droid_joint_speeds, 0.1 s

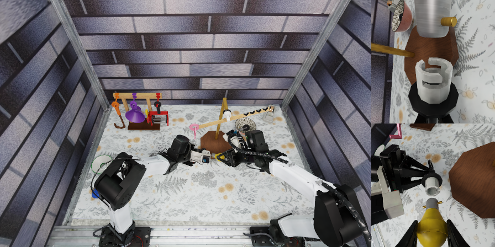R joints 19 78 46 -17 -33 2, 299 -103 137, 34 70 -62, 59 -67 -44, 38. L joints -37 102 51 17 12 69, 358 -4 78, 52 -64 -57, -69 8 -72, 13. Camera -120 59 893, 63 0 -78, 0 -100 0

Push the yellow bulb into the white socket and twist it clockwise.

[0.01, 0.12, 0.05, 0.09, -0.08, 0.08, 1.00, 0.00, 0.00, 0.00, 0.00, 0.00, 0.00, 1.00]
